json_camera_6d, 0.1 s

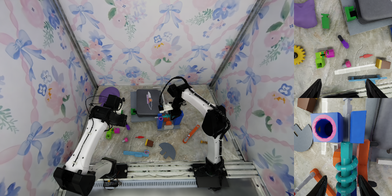R 171 127 871, -20 75 62, -11 -65 75, 52. L -169 139 741, 6 30 95, 99 13 -10, 70. Camera 900, 0 -62 -78
{"right": {"position": [0.171, 0.127, 0.871], "rotation": [-0.973, -0.082, -0.217, -0.113, -0.651, 0.750], "gripper": 0.052}, "left": {"position": [-0.169, 0.139, 0.741], "rotation": [0.152, -0.946, 0.287, 0.987, 0.128, -0.102], "gripper": 0.070}}

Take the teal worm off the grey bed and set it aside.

{"right": {"position": [0.165, 0.121, 0.867], "rotation": [-0.963, -0.099, -0.250, -0.109, -0.707, 0.699], "gripper": 0.052}, "left": {"position": [-0.169, 0.139, 0.741], "rotation": [0.152, -0.946, 0.287, 0.987, 0.128, -0.102], "gripper": 0.070}}
